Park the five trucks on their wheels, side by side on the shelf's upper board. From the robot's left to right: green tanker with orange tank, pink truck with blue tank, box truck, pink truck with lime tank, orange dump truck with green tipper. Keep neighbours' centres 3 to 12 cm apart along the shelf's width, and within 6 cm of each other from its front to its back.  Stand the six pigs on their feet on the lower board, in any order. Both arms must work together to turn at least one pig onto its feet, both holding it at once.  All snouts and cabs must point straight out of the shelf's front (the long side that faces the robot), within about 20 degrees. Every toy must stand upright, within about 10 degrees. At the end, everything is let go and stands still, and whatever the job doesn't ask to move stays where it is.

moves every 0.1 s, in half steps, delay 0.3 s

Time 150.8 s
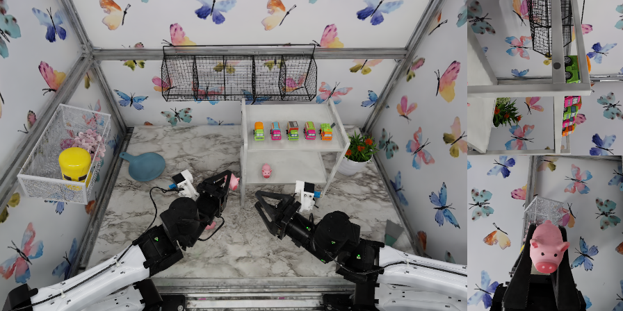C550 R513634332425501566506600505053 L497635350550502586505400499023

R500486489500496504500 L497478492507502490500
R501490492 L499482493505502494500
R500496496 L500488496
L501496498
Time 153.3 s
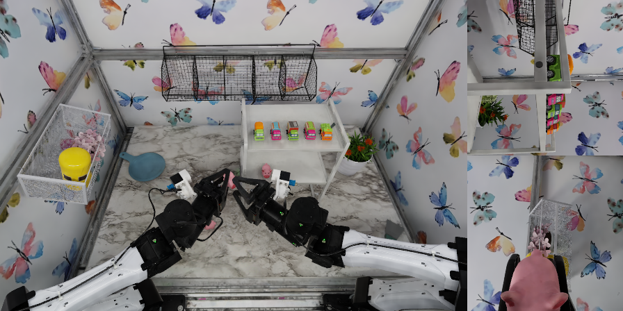C550 R500633341425498566502600504064 L496632349551497586499400496022

R496486509504502500491
R496490509504502500491
R496490509504502500491
R498492510503502499491
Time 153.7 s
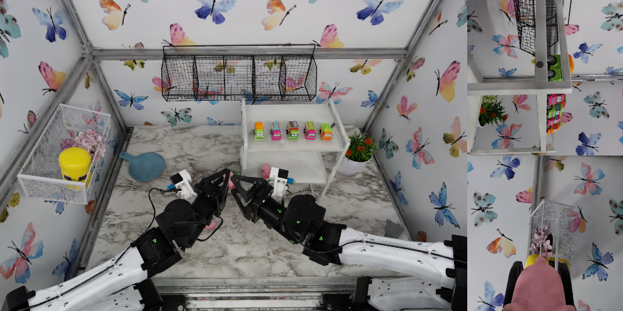C550 R499633342425498566501600505058 L496632349551497586499400496022

R499494506503500499491
R500496504502500501491
R500500500500500500491
R498502499500500500491
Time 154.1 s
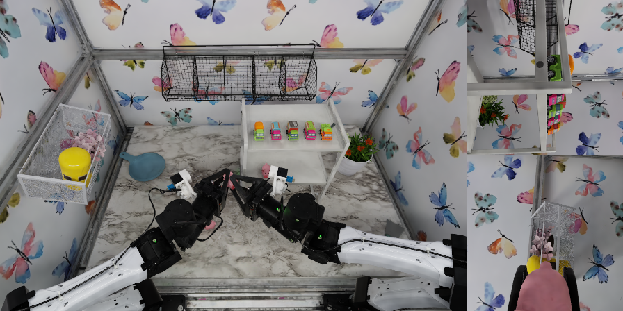C550 R498632343425497566502600506044 L496632349551497586500400496022

R498500499500500500491
R498500499500500500491
R501500498500500500491
R501498498500500500491
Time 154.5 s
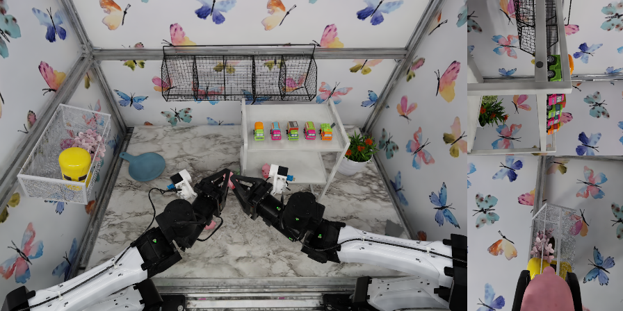C550 R498631344425497567502600506031 L496632349551497586500400496022

R501498498500500500495
R501498498500500500495
R500498500500500500495
R502498501500500500506
